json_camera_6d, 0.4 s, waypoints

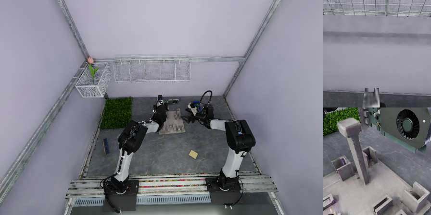R 179 48 966, -83 -17 54, 52 -61 60, 88. L -14 -62 952, -9 -77 63, 100 -8 4, 1. Camera 889, 0 -63 -77
{"right": {"position": [0.179, 0.048, 0.966], "rotation": [-0.227, -0.776, -0.589, 0.517, -0.608, 0.602], "gripper": 0.088}, "left": {"position": [-0.014, -0.062, 0.952], "rotation": [-0.020, -0.630, -0.777, 0.996, -0.079, 0.039], "gripper": 0.001}}

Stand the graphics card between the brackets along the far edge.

{"right": {"position": [0.182, 0.041, 0.968], "rotation": [-0.230, -0.716, -0.659, 0.504, -0.667, 0.549], "gripper": 0.088}, "left": {"position": [-0.011, -0.042, 0.971], "rotation": [-0.026, -0.637, -0.770, 0.997, -0.077, 0.030], "gripper": 0.000}}
